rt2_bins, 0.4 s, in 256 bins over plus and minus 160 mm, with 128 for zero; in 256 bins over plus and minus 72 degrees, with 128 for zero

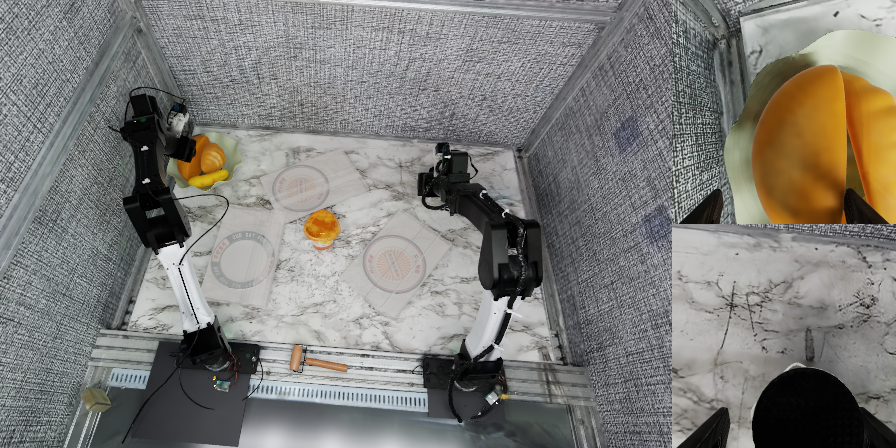R 534 -241 78, 68 8 -73, 12 -99 1, 76. L 556 517 114, 50 4 -86, -14 -98 -12, 73. Camera -139 26 983, 48 1 -87, 7 -100 2

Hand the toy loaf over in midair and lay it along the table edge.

0 106 127 147 129 129 128 50 130 128 118 128 129 128 58
